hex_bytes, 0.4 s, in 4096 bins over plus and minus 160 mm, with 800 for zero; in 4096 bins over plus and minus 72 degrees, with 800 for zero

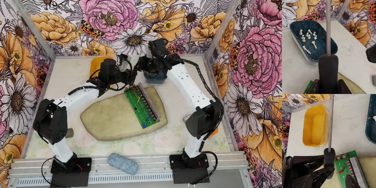R 8 648 538, -51 72 47, 85 52 12, 49. L -32 704 545, 71 41 57, 70 -36 -62, 26. Camera 919, 1 86 50, 100 -1 0

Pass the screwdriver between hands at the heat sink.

7FB8029128037FE80779E8047FB7FF804801800FFF
